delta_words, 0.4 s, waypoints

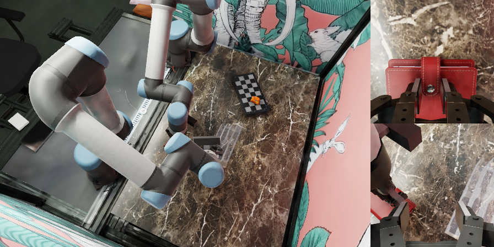R 74 952 393, -3 77 64, 100 0 4, 49. L -27 1098 469, 0 100 0, 80 0 -60, 20. Camera 1135, 0 89 46, 100 0 0

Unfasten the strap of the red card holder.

R right 0 tipaway 0 close 1 L right 12 up 2 away 3 ccw 6 close 16
